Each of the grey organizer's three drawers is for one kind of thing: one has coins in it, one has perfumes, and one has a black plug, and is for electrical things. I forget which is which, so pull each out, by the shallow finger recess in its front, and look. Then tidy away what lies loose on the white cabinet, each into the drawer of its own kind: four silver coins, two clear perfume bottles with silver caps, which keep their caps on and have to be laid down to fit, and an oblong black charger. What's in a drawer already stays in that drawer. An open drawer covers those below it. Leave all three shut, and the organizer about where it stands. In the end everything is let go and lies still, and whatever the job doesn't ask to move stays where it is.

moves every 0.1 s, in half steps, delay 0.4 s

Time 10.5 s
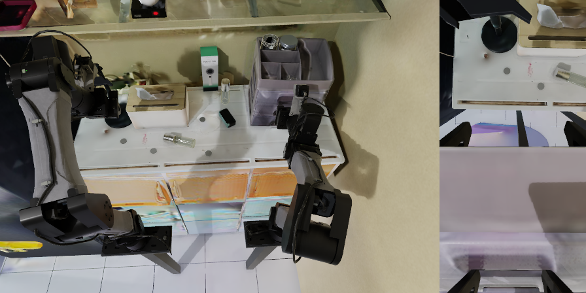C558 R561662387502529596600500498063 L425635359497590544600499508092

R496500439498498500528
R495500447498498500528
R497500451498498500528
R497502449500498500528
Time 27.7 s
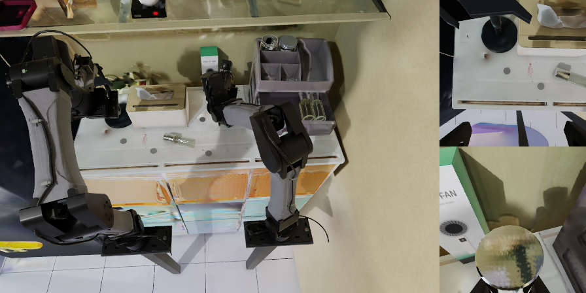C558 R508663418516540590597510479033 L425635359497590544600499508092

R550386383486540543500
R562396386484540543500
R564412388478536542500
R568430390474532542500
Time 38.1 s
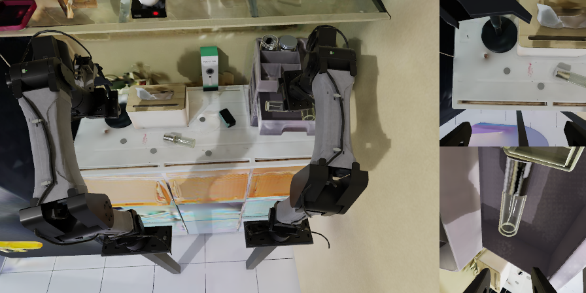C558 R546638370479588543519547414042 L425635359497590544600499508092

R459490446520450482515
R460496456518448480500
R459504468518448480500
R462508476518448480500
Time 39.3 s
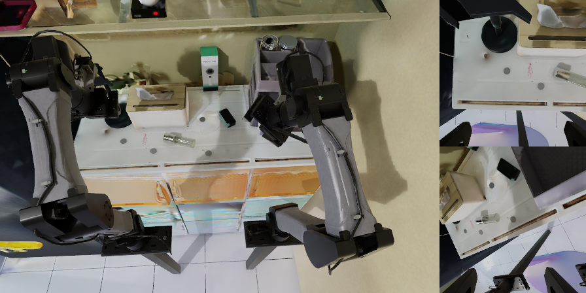C558 R525637347464584540579550465069 L425635359497590544600499508092

R440532556519452476500
R438532556519452476500
R440532554518450478500
R440532554518450478500
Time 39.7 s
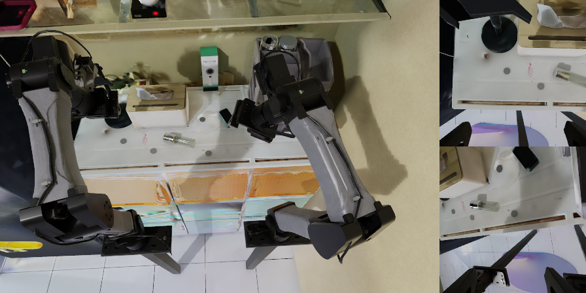C558 R516642349463587532590542489069 L425635359497590544600499508092

R442526554520448480500
R442522554522448480500
R444514557524448482500
R444510557524446484500
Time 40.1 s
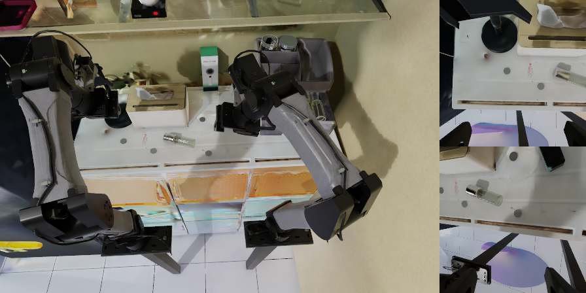C558 R507649352466591524594531514069 L425635359497590544600499508092

R446510557524446484500
R446512557522446482500
R444514555522444482500
R446514553522444482500
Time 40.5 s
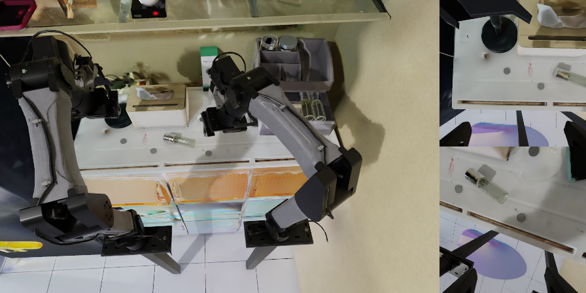C558 R499655355470593518590521539069 L425635359497590544600499508092

R449516547520444482500
R449516545520446480500
R447518543518446480500
R450524539516446478500
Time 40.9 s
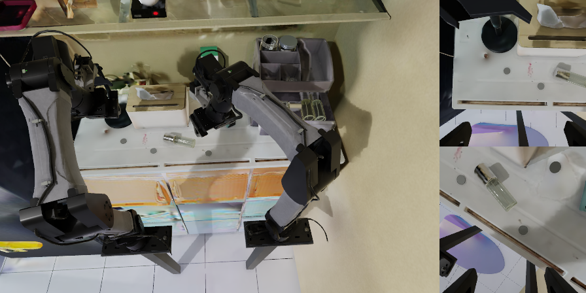C558 R492658360473595515577512563069 L425635359497590544600499508092

R454530535515446475500
R457536532515446475500
R461548530512450477500
R465554529510458479500
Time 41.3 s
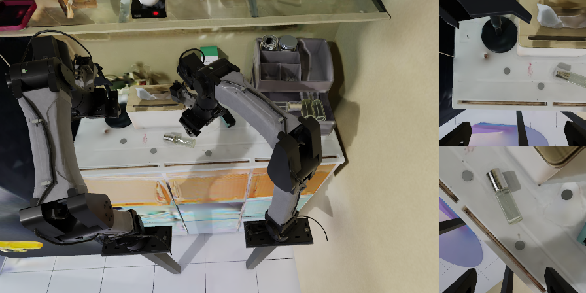C558 R484661364476596515558502581069 L425635359497590544600499508092

R469554529510466483500
R473540529509474489500
R475534532511484495500
R479532530510490497500
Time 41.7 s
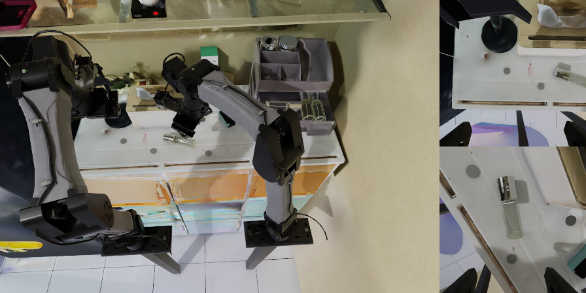C558 R479667365483598513537494593069 L425635359497590544600499508092

R481536528508494499500
R486544523504494496500
R488546521504496496500
R486544521504496496500
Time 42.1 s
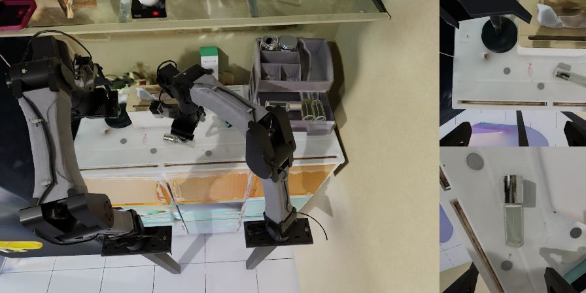C558 R477671367485598514528491596069 L425635359497590544600499508092

R486544521
R486540521
R488536519
R490532519
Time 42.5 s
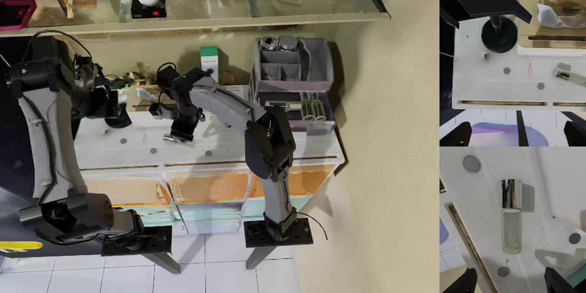C558 R476674367485598514526490596069 L425635359497590544600499508092

R490528517
R490526517
R490526515
R492528515
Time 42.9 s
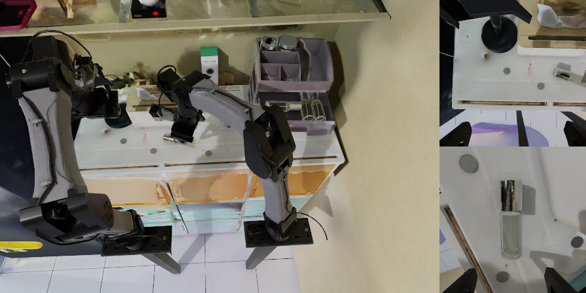C558 R476676368485598515526490596069 L425635359497590544600499508092

R492528515
R492528515
R492526515
R492526515
R493522513
R493516511
R493514511
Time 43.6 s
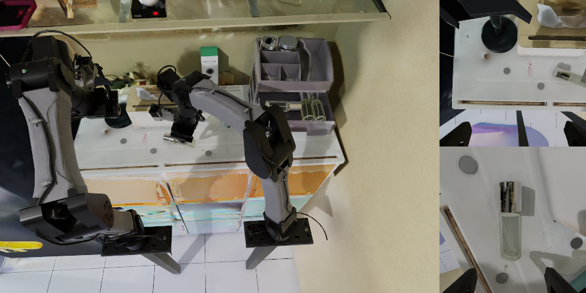C558 R476676368485598515526489596069 L425635359497590544600499508092

R493514509
R493514509
R495514510
R495514510
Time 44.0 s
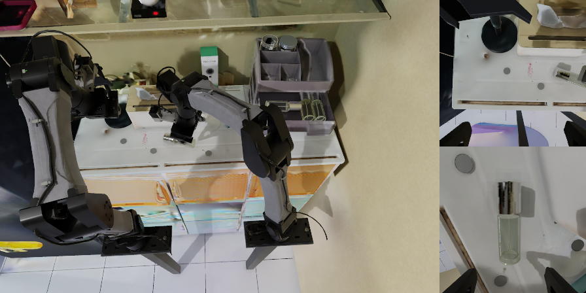C558 R475678369485598515526489596069 L425635359497590544600499508092

R495514510
R495514510
R495514510
R495512508
R495508506
R498502504
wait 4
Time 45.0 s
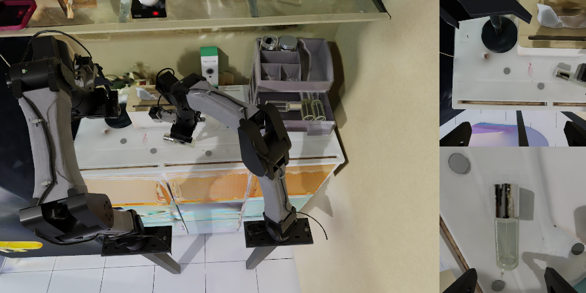C558 R475679369487598515525488596069 L425635359497590544600499508092

R494518501
R488536503500502500500
R488538503
R490542503
R489536505
R491534505
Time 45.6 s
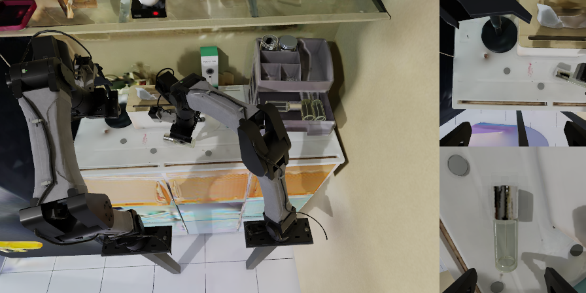C558 R474681370486598516525488596069 L425635359497590544600499508092

R491530505
R493526505
R496522504
R498522504
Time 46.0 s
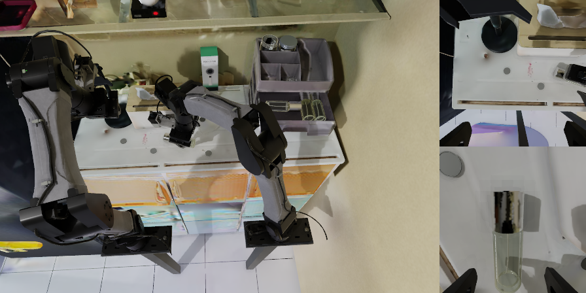C558 R473687370487598515524488596069 L425635359497590544600499508092

R498522502
R498522502
R498520502
R500514500
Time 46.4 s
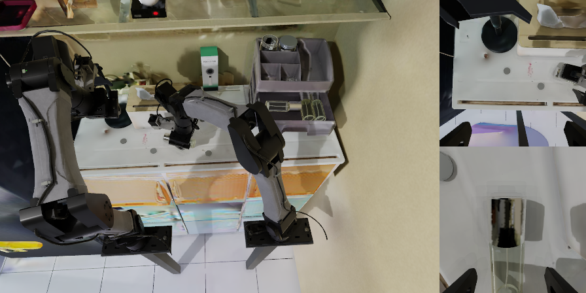C558 R472690371487598516524488596069 L425635359497590544600499508092

R500508500
R500506498498506500494
R500504498498506500494
R502504498498506500488
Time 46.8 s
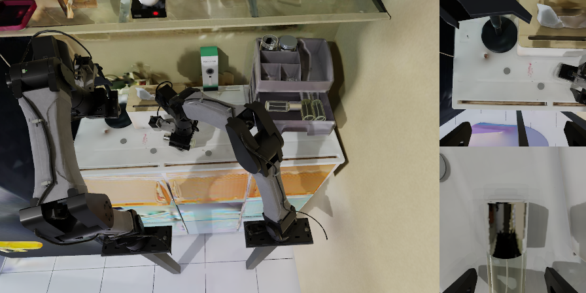C558 R472693371486598516524488596069 L425635359497590544600499508092

R502504498498504500488
R502502498498504500488
R502504498498504500488
R502502498498504500488
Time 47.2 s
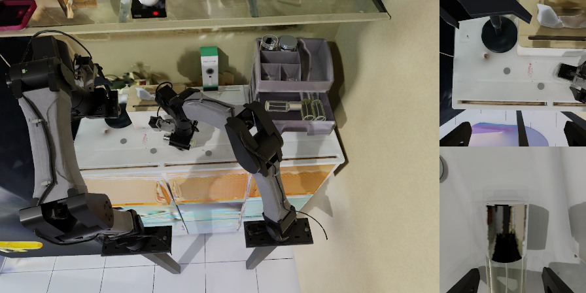C558 R472693371486598516524488596060 L425635359497590544600499508092

R502504498498504500488
R502504498498504500488
R502504498498504500488
R502502498498504500488
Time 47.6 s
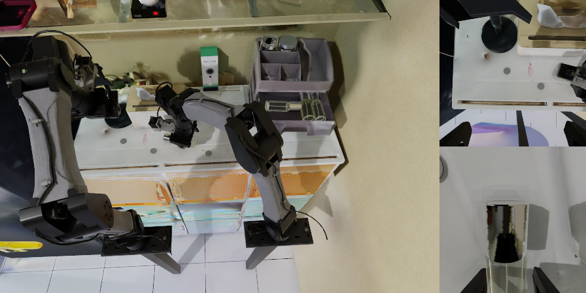C558 R472693371486598516524488596041 L425635359497590544600499508092

R502502498498504500494
R502504498498504500494
R502502498498504500494
R502504498498504500504
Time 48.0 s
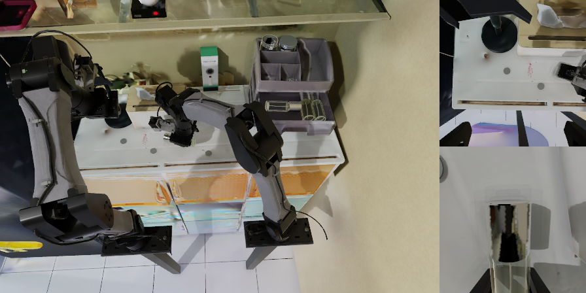C558 R472693371486598516524488596033 L425635359497590544600499508092

hold
hold
hold
hold
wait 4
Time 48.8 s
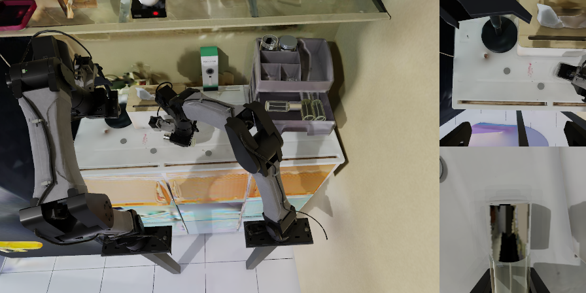C558 R472693371486598516525488596033 L425635359497590544600499508092

hold
hold
hold
R504472496
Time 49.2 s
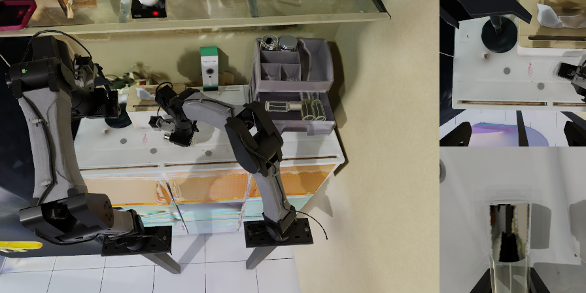C558 R472693371486598516526488596033 L425635359497590544600499508092

R507442495
R524400496504498498500
R540360502510496499500
R570340507516492498500
R561358508518490500500
R581352512522488498500
R595358512526486497500
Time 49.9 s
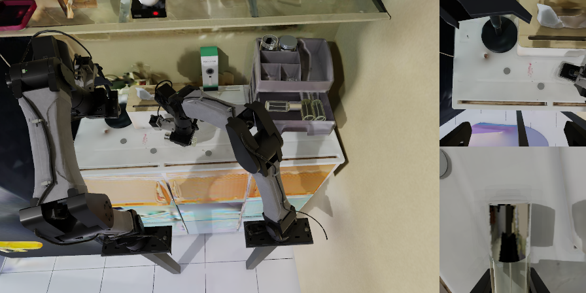C558 R473689370490599513526490596033 L425635359497590544600499508092

R578384508522488496500
R590374507526486497500
R600370504527482495500
R618358504531480493500
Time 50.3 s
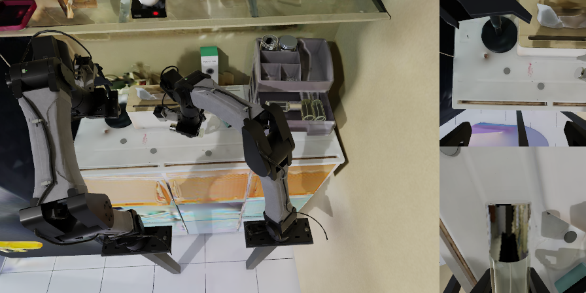C558 R483675371491598517522485596033 L425635359497590544600499508092

R592378501526484497500
R593374499528482497500
R597374498528480497500
R606380501528482497500
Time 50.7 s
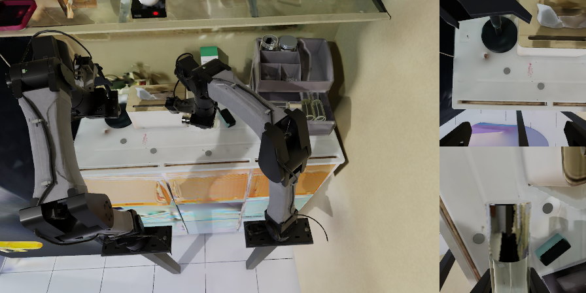C558 R496663372493597524518477596033 L425635359497590544600499508092

R607384499528484499500
R595394492526482499500
R567416491520482498500
R567428491518482498500
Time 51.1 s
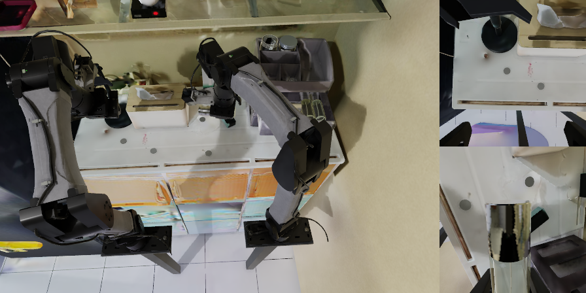C558 R510652374495595531512470594033 L425635359497590544600499508092

R571436491516482500500
R585434491516482502500
R564436486518484504500
R558440484518480504500
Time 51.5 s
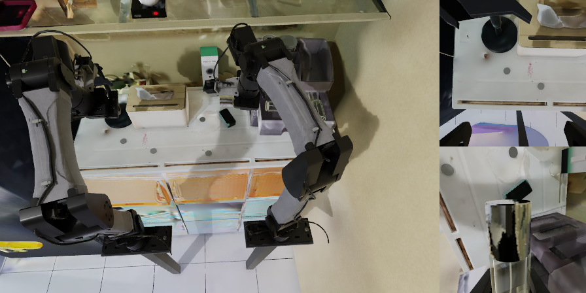C558 R523645375497593536508465593033 L425635359497590544600499508092

R560446484516478504500
R576452484514480503500
R558454484514482501500
R550466481514478501500
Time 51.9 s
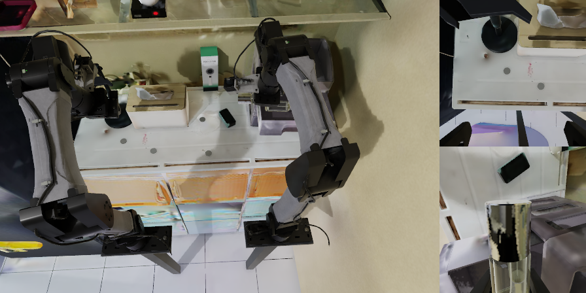C558 R536643376498593536505464593033 L425635359497590544600499508092

R550478479514478499500
R556488480512480499500
R537502492516482500500
R508508505520482500500
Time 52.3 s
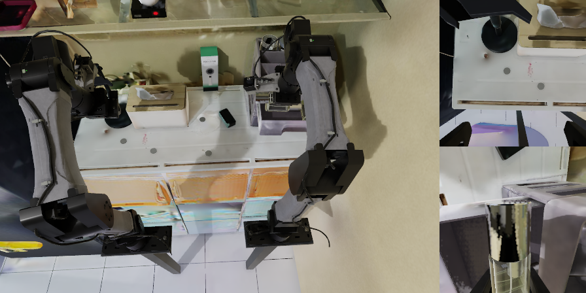C558 R549643376498594535502465594033 L425635359497590544600499508092

R491510511522484502500
R492498517524488502500
R494486519526490503500
R494476517526492503500
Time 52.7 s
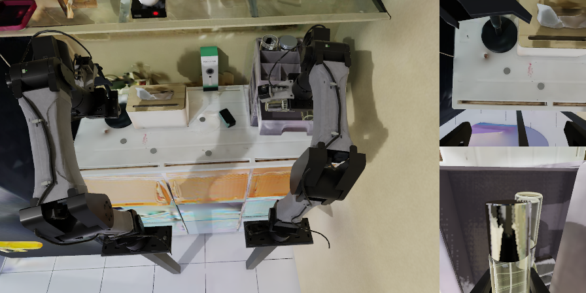C558 R558650373498595530499470595033 L425635359497590544600499508092

R495472514524492502500
R495468512524494502500
R495470510522494502500
R493472507522494502500
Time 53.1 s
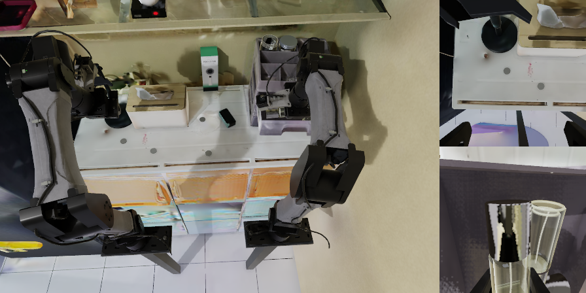C558 R557657375497595530496470595033 L425635359497590544600499508092

R493474507522494502500
R495476506520494502500
R495476506516494502500
R496476504514494501500
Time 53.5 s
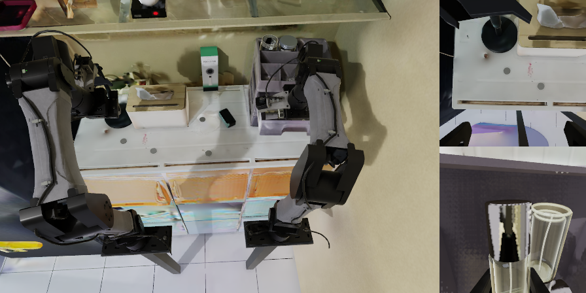C558 R557659376497595532496468595033 L425635359497590544600499508092

R496476502512494501500
R496476500512494501500
R496476500512494501500
R496476500512494501500
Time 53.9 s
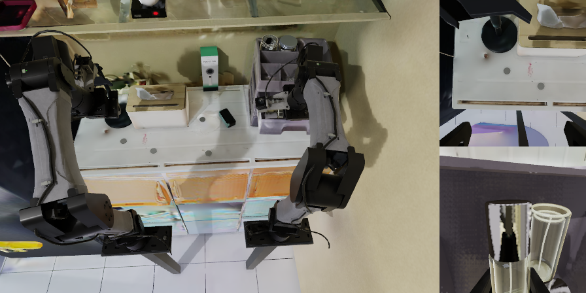C558 R557659376497593535496465593033 L425635359497590544600499508092

R496476498512494501500
R494476497510494501500
R494476495510494501500
R496476496510494501500
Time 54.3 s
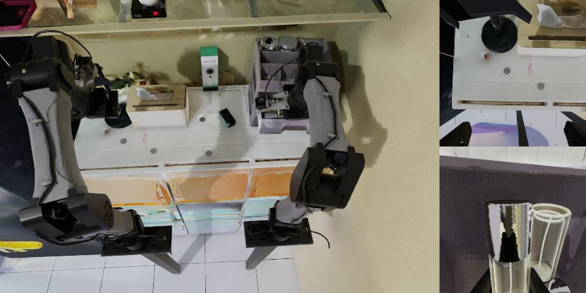C558 R557659377497593536496464593033 L425635359497590544600499508092

R496476496510494501500
R496476496510494501500
R494476495510494501500
R494476495510494501500
R496476496510496503500
R496476496510496503500
R496476496510496503500
R494476495510496501500
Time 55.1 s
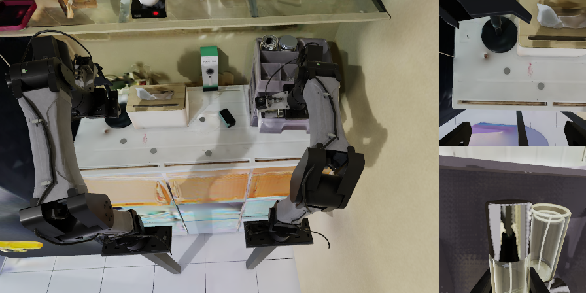C558 R557659377497593536495463593033 L425635359497590544600499508092

R496476496510496501500
R496476498508496501500
R496478500508496501500
R496478500508498503500
R496478500508498503500
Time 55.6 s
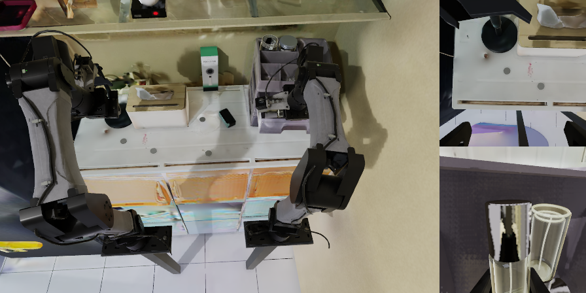C558 R557659376496593537495463593033 L425635359497590544600499508092

R496478500508498503500
R498478500508498501500
R498478500508498501500
R498478500508498501500
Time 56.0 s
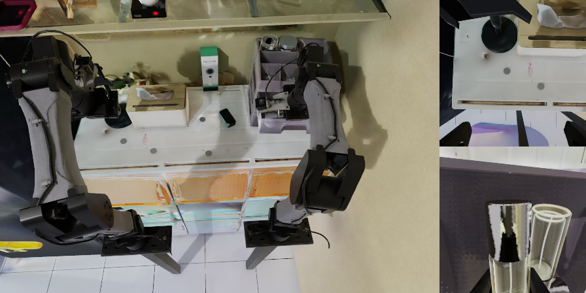C558 R557658376496593537494463593033 L425635359497590544600499508092

R498480500508498501500
R498478500508498503500
R498480500508498503500
R498482502506500503500
R498482502506500501500
R498482502506500501500
R498482502506498501500
R498482502506498501500
R498482502506498501500
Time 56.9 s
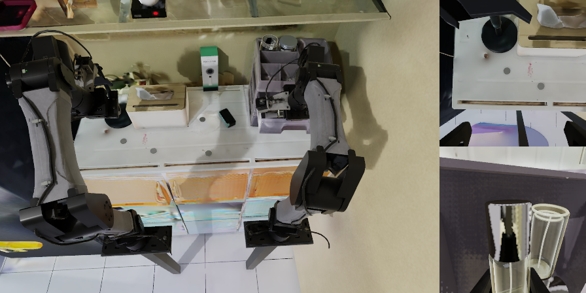C558 R557658376495593538494462592033 L425635359497590544600499508092

R498482502506500501500
R498482502506500501500
R498482502506500501500
R498484502506500501500
R498484502506500501514
R498484502506500501508
R498488502
R498492502
R498494502
R498494502
R498494502
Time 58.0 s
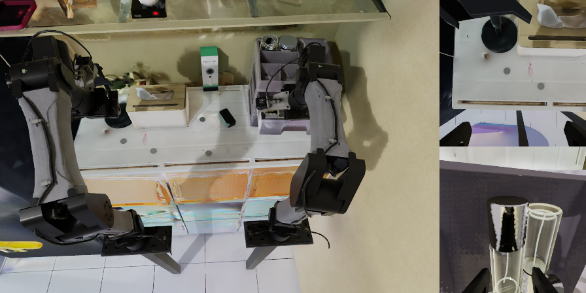C558 R557657376496592539494460592041 L425635359497590544600499508092

R498494502
R498494502
R498494502
R498494502
R498494502
R500496502
R500496502
R500496502
R500496502
R500496502
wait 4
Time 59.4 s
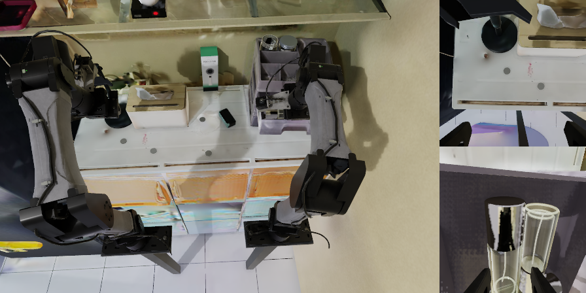C558 R557656376495591540494460591041 L425635359497590544600499508092

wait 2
R501472494
R501444490
R501416474499508508500
R502416458495516514500
R504448444492528523500
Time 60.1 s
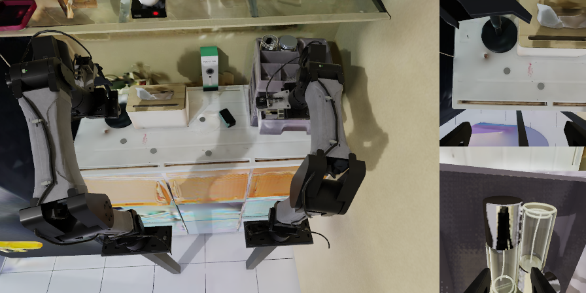C558 R557655376495591541494459591041 L425635359497590544600499508092

R504474440489536531500
R502496440490542535540
R499494448496544536540
R499496454500544536532
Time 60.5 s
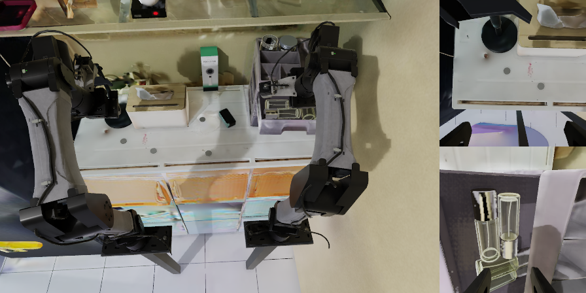C558 R557637375495587549500451587041 L425635359497590544600499508092

R498508458500546538511
R498522462498546540506
R499526468498546540500
R501526474502546538500
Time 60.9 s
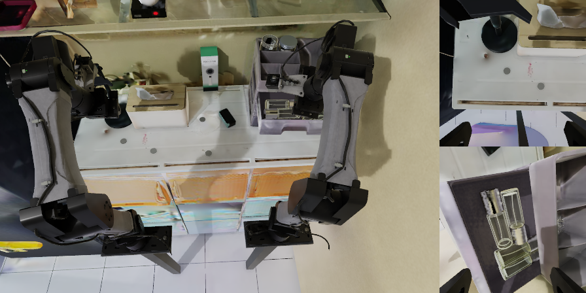C558 R558632367492585552526451583086 L425635359497590544600499508092

R504524482506546537500
R505526486508546535500
R507528489510546535500
R507530491512548535500
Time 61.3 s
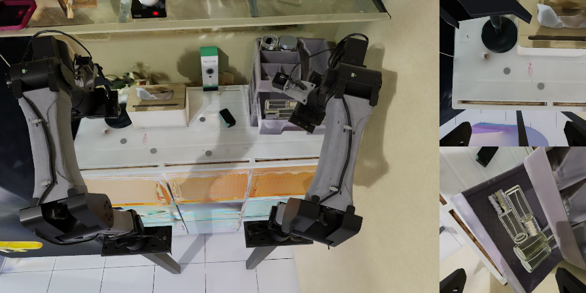C558 R558634359489583555552458574091 L425635359497590544600499508092

R509532493513546533500
R509528495513546533500
R512526497513546533500
R514520497513548533500
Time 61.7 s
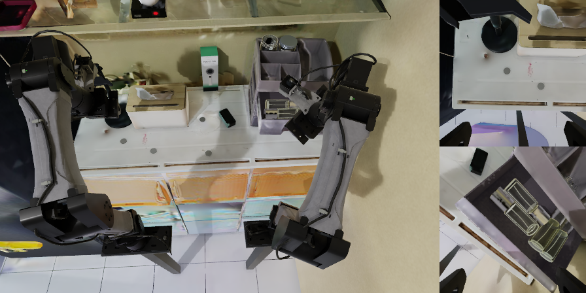C558 R558637354490579561574465558091 L425635359497590544600499508092

R515516495511548533500
R515514493509548533500
R515516493508548535500
R515534495510546535500
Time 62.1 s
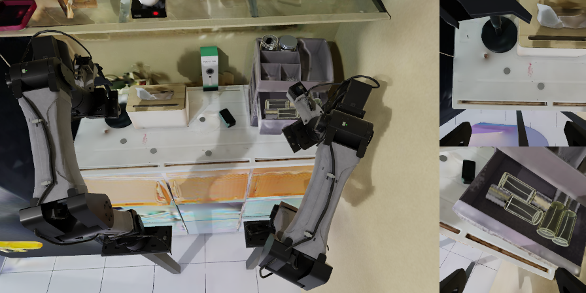C558 R559640350493574567590475536091 L425635359497590544600499508092

R514550497515544534500
R515560528520532524500
R514556560522520516500
R517534568521512506500
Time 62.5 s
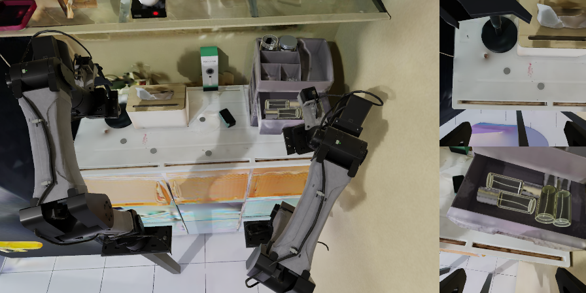C558 R559642346498570572599489513091 L425635359497590544600499508092

R520516576522508500500
R526498575525510495500
R526500583527510495500
R527504589527510495500
